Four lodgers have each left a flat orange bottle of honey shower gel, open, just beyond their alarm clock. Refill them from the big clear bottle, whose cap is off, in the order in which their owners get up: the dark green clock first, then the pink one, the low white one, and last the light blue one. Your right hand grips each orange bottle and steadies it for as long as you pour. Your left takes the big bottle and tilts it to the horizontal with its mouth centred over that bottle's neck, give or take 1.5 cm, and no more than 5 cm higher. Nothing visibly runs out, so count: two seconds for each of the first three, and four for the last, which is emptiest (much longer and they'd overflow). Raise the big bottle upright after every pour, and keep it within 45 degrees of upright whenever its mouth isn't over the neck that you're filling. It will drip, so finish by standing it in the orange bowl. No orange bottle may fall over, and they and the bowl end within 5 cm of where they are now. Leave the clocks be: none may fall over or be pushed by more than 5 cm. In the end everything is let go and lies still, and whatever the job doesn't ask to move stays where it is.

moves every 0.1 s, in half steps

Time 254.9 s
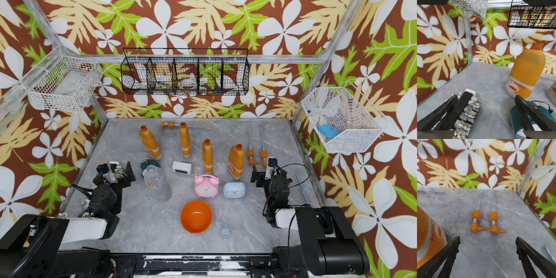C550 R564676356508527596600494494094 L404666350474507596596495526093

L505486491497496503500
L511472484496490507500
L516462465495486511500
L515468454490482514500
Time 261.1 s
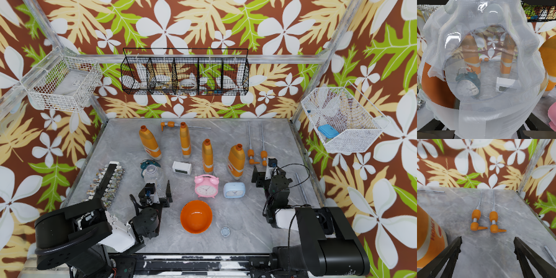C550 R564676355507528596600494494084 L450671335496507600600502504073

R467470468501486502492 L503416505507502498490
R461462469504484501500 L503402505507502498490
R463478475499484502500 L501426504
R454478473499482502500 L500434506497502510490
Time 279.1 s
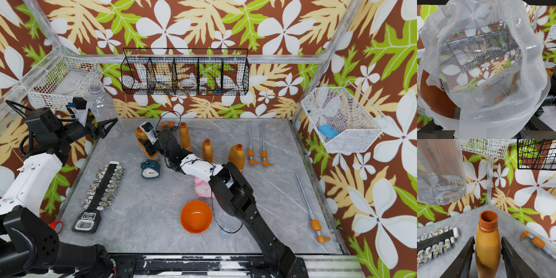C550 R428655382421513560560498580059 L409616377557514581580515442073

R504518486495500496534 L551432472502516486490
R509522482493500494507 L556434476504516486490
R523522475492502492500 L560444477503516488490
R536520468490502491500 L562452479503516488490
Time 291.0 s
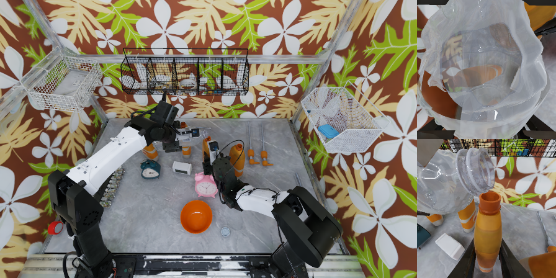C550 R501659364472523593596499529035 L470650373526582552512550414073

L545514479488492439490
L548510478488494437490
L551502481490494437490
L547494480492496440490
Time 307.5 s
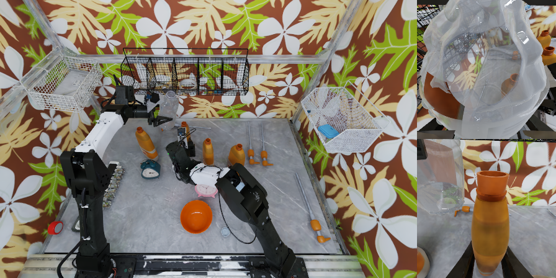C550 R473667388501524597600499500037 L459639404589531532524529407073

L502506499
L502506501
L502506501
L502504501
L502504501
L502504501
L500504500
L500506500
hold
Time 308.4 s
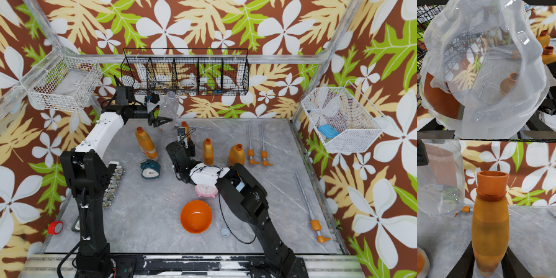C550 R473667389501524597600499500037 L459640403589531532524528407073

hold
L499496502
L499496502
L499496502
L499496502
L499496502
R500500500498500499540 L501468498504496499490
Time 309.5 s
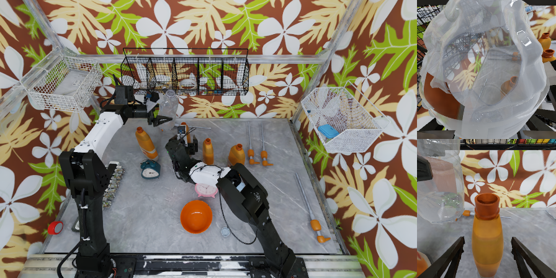C550 R473663389502521598600501498079 L458637403589531534527526407073

R492504452494492498500 L516340471515488490490
R490514454492492498500 L516360473517490492490
R486514438492480498505 L519370474515488492490
R486514424490470497505 L521382475511486491490
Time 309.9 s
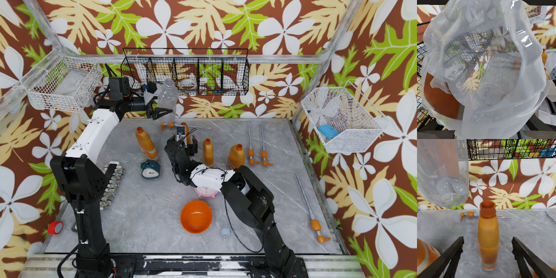C550 R473658383497520598600504502082 L461623401589526538531528409073

R489520433488470497500 L518404480506488491490
R485508427490464499500 L521406475506488491490
R489508420492460500500 L526408474505486491490
R494520417489458495500 L523410475506486491490
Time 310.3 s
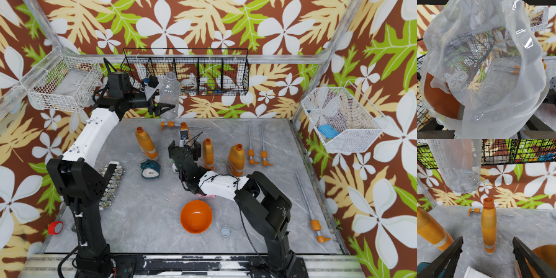C550 R474654373484521596599507515083 L465615399588524541535526410073

R497518412491456495500 L531406469507486489490
R503516412493454496500 L534408468507486489490
R508522411491454495500 L533414470505486489490
R514522411493452496500 L536416468505486489490
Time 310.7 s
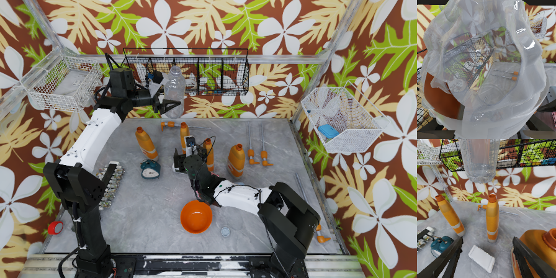C550 R478649361467520592594510532083 L472609395588521543538524411073

R520522412495452496500 L536420466505484489490
R526530414495452495500 L536424466505484489490
R538534423497454495500 L539424465506484487490
R545536427499454496500 L539424463506484487490
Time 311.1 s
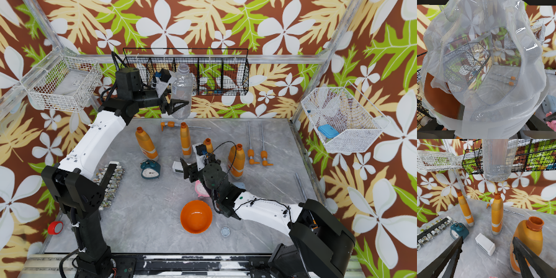C550 R485646349449516585586512549083 L480605390587520544541520411073

R551540429499454496500 L537426464506484485490
R551544433502456494500 L537426462506484485490
R552548438504458495500 L537428462506482485490
R554554438504460493500 L537428462506482485490
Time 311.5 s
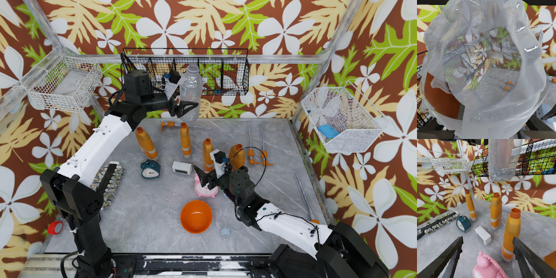C550 R498646342438511578579511561083 L488604384587519546544515411073

R557558443504464493500 L537428462506482485490
R558556445506466493500 L535430462507482483490
R555556449506468493500 L531432463507482483490
R554564453502470492500 L531434463507482483490
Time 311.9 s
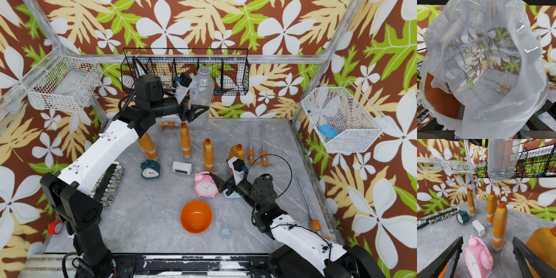C550 R512649338433505574574506567084 L497603378586519548546511412073

R553570457500472492500 L531432463509482482490
R548570459498472491500 L526432464509484482490
R550562468500474492500 L529434462509484482490
R552552475502472492500 L529432462508482479490
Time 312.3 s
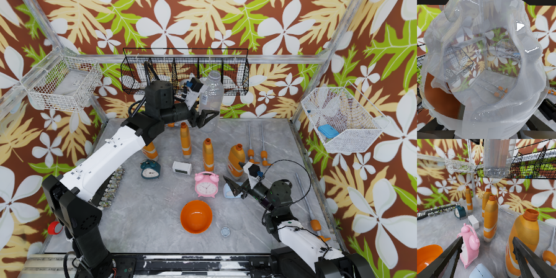C550 R525653337431502572572500569084 L506604373585519549548507413073

R541548478500474494500 L522432466510482480490
R539550479497472495500 L521432468509484482490
R542552484495472495500 L519430470510482480490
R548556490493474496500 L516432473510482480490
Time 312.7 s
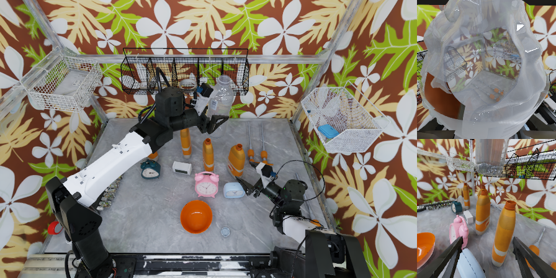C550 R537657340428502570570496572084 L513605367584519550551505414073

R550546499494474498500 L516436471510484480490
R549540503496472499500 L514436471508484479490
R548538505494474500500 L511432474510484480490
R526536495493476502500 L501428482510484480490
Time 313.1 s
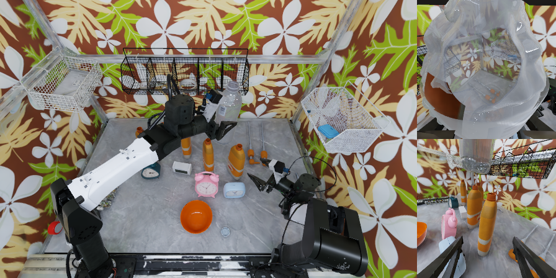C550 R549659345425502567566491574084 L519607362584519552552502415073

R514538494488478505500 L498426483512486480490
R511542499485482508500 L498428485512486480490
R519542507483486508500 L498432483510486480490
R519542507483488510500 L501432482510488480490
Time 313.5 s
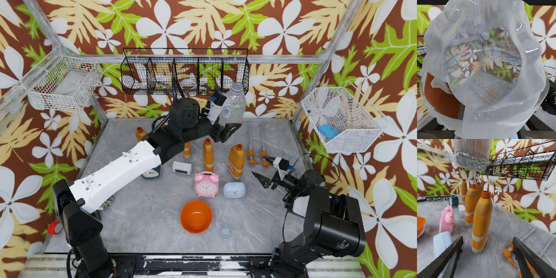C550 R553660348422501563562489577084 L522607360583518553554501416073

R507538498481488509500 L495432486509488482490
R490540491480490511500 L491430489511488482490
R478540488478490511500 L488430491511488482490
R474542489476490512500 L491430489511490482490
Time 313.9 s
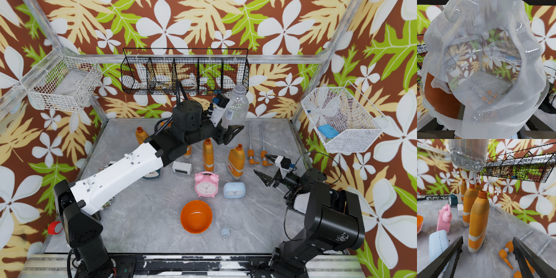C550 R554660349421500562561487578084 L524607359582518554554500416073

R471542492474492512500 L491430487511490482490
R471544494474492512500 L491430487511492482490
R472544495474494512500 L491430487511492482490
R479544494474494512500 L491430489511490482490
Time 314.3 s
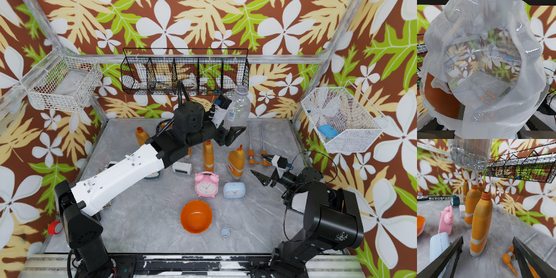C550 R551660349420500560559487579084 L525607357583518553554500416073

R483544493474496512500 L488428492511490482490
R488544492474496512500 L485430494511490482490
R489544493475496510500 L484428498511490482490
R490544491475496510500 L482430497511490482490
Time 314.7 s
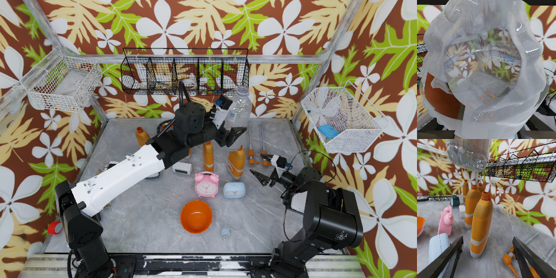C550 R550660350420500560560488579084 L525607357582518554555500416073

R488544491475496510500 L484430498511492482490
R490538491479496509500 L485432496511492482490
R492528490483496508500 L487442494510496486490
R494518490490498506500 L493462496506498491490
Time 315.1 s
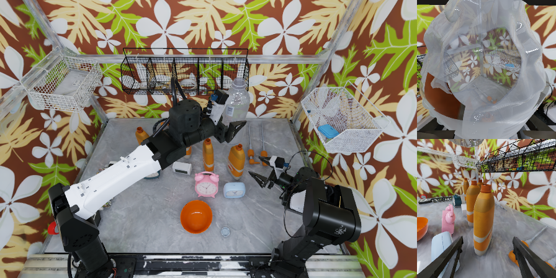C550 R549664349419503559559497581084 L523598356582509557557500418073

R496508493495498503500 L498488499
R497502495 L503508503
L505514504
L503514503
L503514503
L503514503
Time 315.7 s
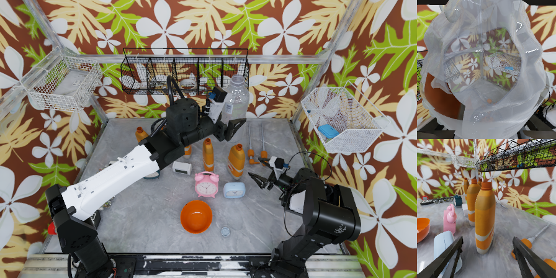C550 R549665349419503559559500581084 L523596356582507557557500418073

L503512503
L503512503
L503512503
L503512503
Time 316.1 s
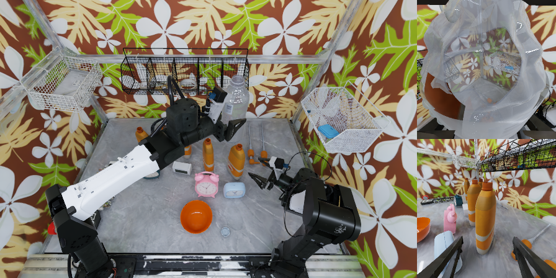C550 R549665349419503559559499581084 L523597356582508557557500418073

L503510503
L503508503
L503506503
L501504502
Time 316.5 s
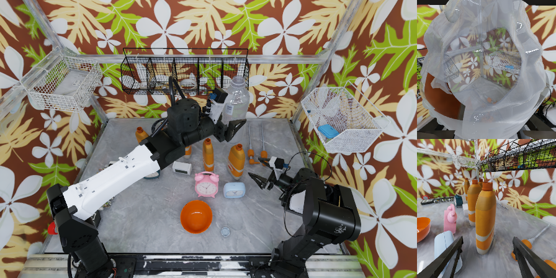C550 R549665348419503559559499581084 L523598356582509557557500418073

hold
hold
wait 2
R491500512 L504508499496498501490
R481500524 L509518498489498503490
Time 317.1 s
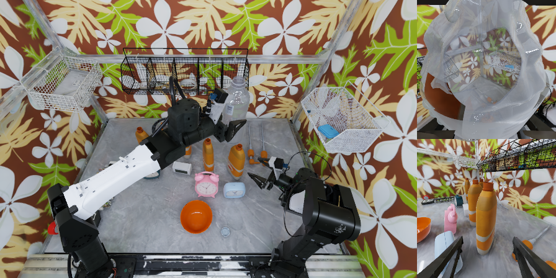C550 R548665348418503558558499582084 L523598356581510557557500418073

R467500537500504500500 L512532495484496506490
R464496550500508500500 L513546491479496509490
R462494554502508501500 L513560491474496512490
R464494555502510501500 L513566491470494512490
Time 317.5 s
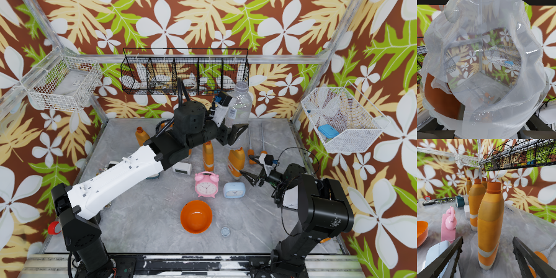C550 R539666353417503555555500583084 L525603355580518557558495419073

R475496547502510501500 L511570491468494512490
R481492538504508499500 L511574491468494512490
R497490526504508499500 L509584488465494513490
R505488518504508499500 L512592487463494513490
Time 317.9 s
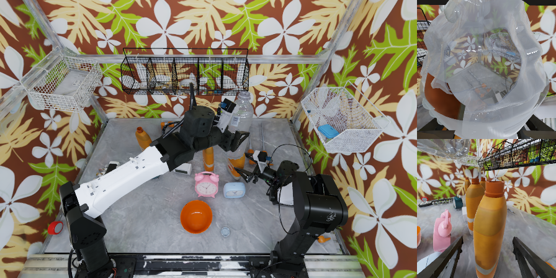C550 R535666356417503556556501583084 L527613354578531555561487422073

R509490513504506499492 L511598482461494512490
R507490512504506499492 L510600478460494510490
R507490512504506499488 L508602471458496509490
R507490512504506499492 L506608464456496509490
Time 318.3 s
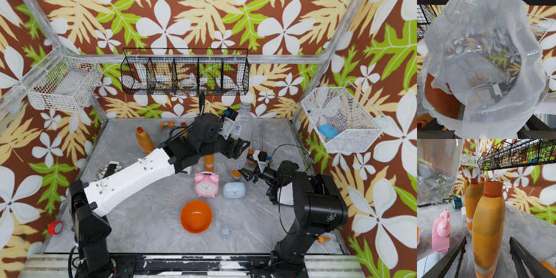C550 R535667356418503557557501582071 L529624351575542551563476426073

R508490510504504499487 L503618459454496510490
R506490510504504499491 L502626453450498509490
R504490507504502499495 L502600461461500508490
R504492507504502499460 L501596459459500505490
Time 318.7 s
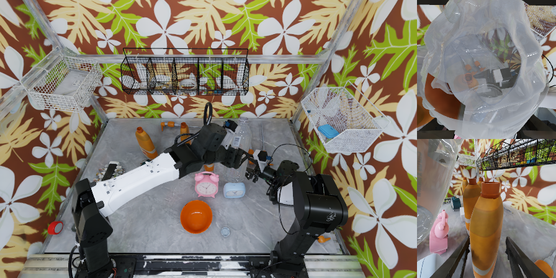C550 R536666357419503558558500582051 L530637346573553543565465433073

R503492503502502501460 L500594454455500504490
R501494502502500501474 L499582458462502504490
R500496500502500501480 L497588449455502504490
R500496500502498501480 L493596442446502506490
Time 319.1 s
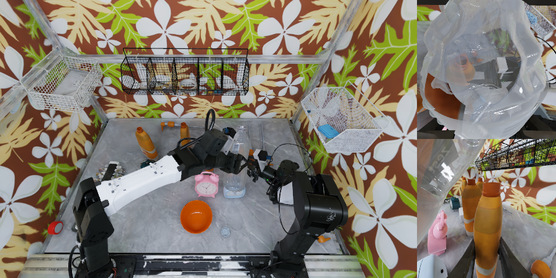C550 R536666357419503558558500581035 L530646342573559535566454440073

R500496500502498501480 L491584448455502506490
R500496500 L493566448449504505490
R498496499 L495546451445502504490
R498492499 L499520452438502500490
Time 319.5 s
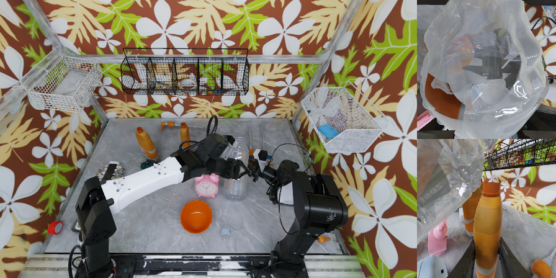C550 R536666357419503558558500581035 L530653336573565521565442451073

R500490500 L499494456435500497490
R500488500 L501474459432498492490
R500486500 L495468464430496491490
R499490498 L494474467431496494490
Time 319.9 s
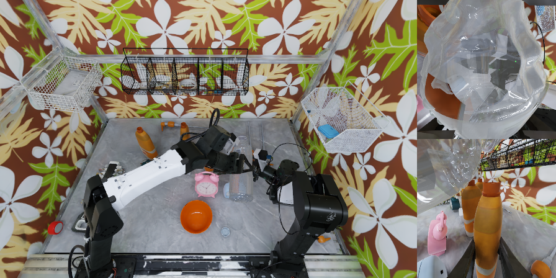C550 R536666358419503558558500581035 L533645332578562506561427468073

R499492498 L494484469437498497490
R499492498 L493492471442498499490
R499492498 L489506472456500502490
R499492498 L489506478462500502490
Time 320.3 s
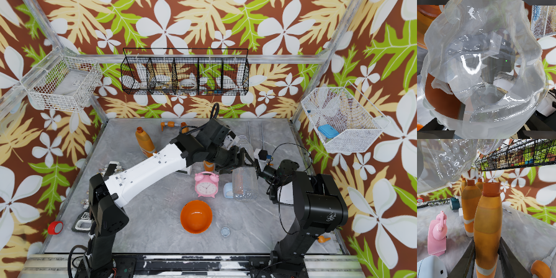C550 R536666358419503558558500581035 L534640331580559496558420483073

R499492498 L490504485466500501490
R499492498 L492500490469500500490
R499492498 L492498492469498498490
R499492498 L492498492471500498490
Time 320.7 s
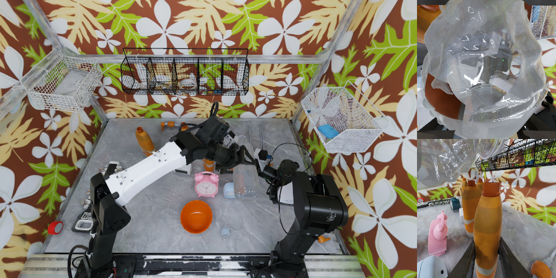C550 R536665358419503558558500581035 L535638330582557492556418492073

R501494498 L492502490475500501490
L492502490481502501490
L490506485487504503490
L489512487487504503490
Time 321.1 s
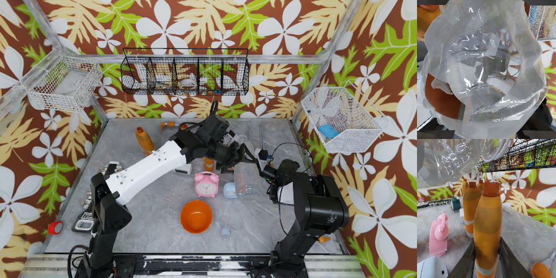C550 R536664357418502558558499582035 L535636330583555491555417495073

L489512487489504503490
L489512487487504503490
L489512487489504503490
L489512487489504503490
L489512487489504503490
L489514489489504503490
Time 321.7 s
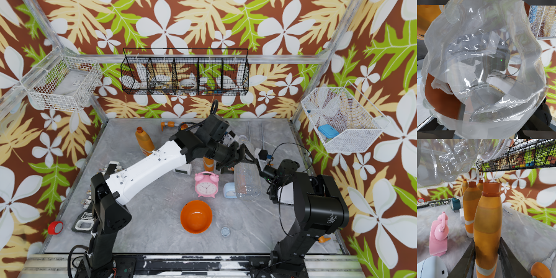C550 R536664357418502558558500582035 L535637330583555489555416496073

L488514491491502504490
L491510494493500504490
L495502496
L499492498
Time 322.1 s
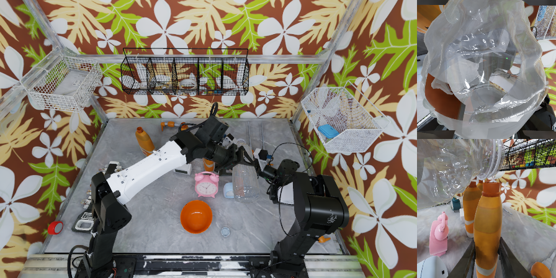C550 R536664357418502558558500582035 L534639329581556486557418499073

L499492498
L500490500
L500490500
L500490500
L500490500
L500490500
L500490500
L500490500
L500490500
L500492500
L500492500
L500492500
L500494500
L500494500
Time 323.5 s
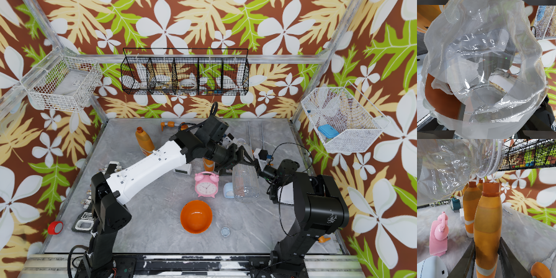C550 R536664357418502558558500582035 L534638329582556486557418499073

hold
hold
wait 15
L497514503518502503490
L495526505534504505490
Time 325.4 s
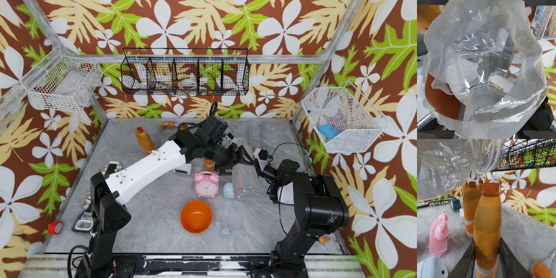C550 R536664357418502558558500582035 L533638329582557488557418497073

L492542512549506509490
L495554519557506511490
L503558526561508511490
L504556532564506509490
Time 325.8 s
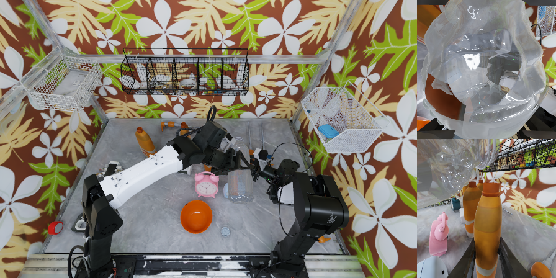C550 R536664357418502558558500582035 L531644331578563500561424478073

L502552538566504510490
L498548537570504511490
L499524541570502509490
L499506543570502509490
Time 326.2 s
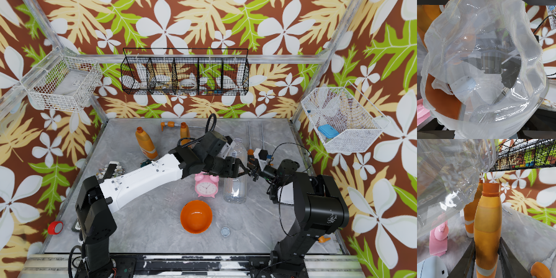C550 R536664357418502558558500582035 L529652334574566516565437457073

L500468552571500507490
L500440560573500507490
L501450548555500505490
L502436546551498504490
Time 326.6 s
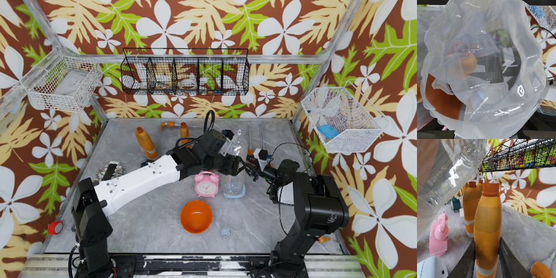C550 R536664357418502558558500582035 L528646341571562533567453442073

L501424544551498504490
L501434535543498501490
R500502500500500500540 L499422533544496499490
R500500500500500500540 L498418531544494498490
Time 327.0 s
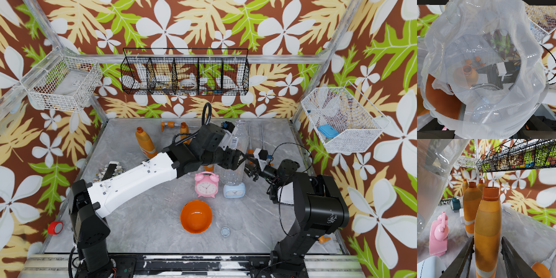C550 R536664357418502558558499582060 L527637345571556543567464435073

R500502500498500499533 L503424528540494496490
R504504495496500501506 L498426524542492497490
R506504487494500500500 L494426521544490498490
R518506478492500500500 L488426513547488496490
